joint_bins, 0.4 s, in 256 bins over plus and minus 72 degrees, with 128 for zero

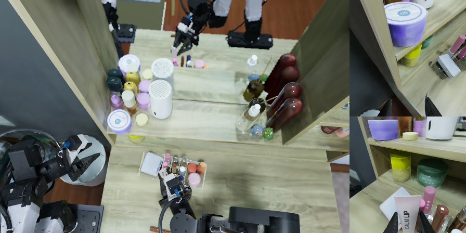R joints 86 104 19 67 55 15, 158 10 98, 85 50 -17, 50 -86 -2, 24. L joints 17 37 21 -35 51 43, 207 237 141, 62 -62 -48, -71 -71 0, 38. Camera 16 -23 896, 40 2 -92, 8 -100 1

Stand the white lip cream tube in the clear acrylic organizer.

128 140 128 139 128 128 47 128 128 128 128 128 128 107
